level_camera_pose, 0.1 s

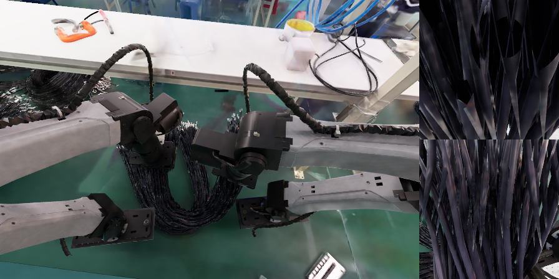R 88 451 184, 5 97 25, 94 4 -33, 66. L -124 474 214, 2 100 8, 100 -2 -2, 66. Camera 706, 4 84 54, 100 -5 0
R522613296505597525594504467066 L469618304502600508600498498066

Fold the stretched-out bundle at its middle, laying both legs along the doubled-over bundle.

R520610298502595531595508471025 L473614307510598516599491494025
